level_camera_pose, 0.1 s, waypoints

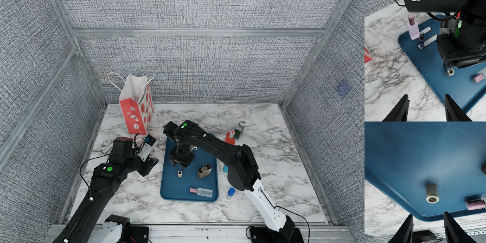R -21 821 394, -16 97 -19, 86 5 -50, 40. L -134 714 381, 46 69 56, 77 0 -64, 48. Camera 896, -1 78 63, 100 1 0
R495705349484597481586505450040 L467679345546569556577500436048

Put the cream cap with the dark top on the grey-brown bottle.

R496710347488597478586500450041 L466679345546569556577500436049
